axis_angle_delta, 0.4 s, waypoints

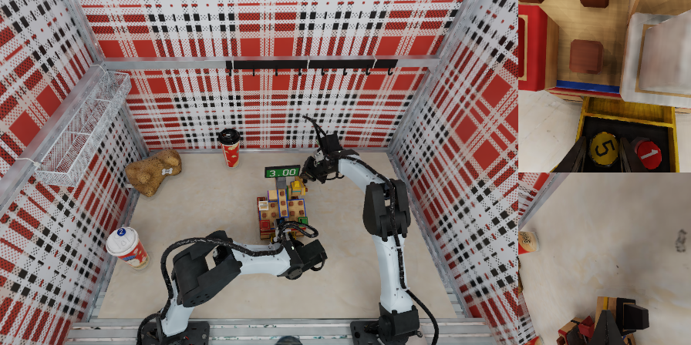R 550 -117 73, 35 52 -78, -22 -76 -61, 0. L 262 -9 52, 69 12 -71, 16 -99 -1, 31. Camera -122 57 899, 64 0 -77, -1 -100 -1

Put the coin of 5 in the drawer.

right position: 0.0 0.0 0.0; rotation: -0.11 -0.53 0.84 0.1
left position: -3.4 0.3 4.8; rotation: -0.78 -0.50 -0.38 0.4; gripper: 3.0
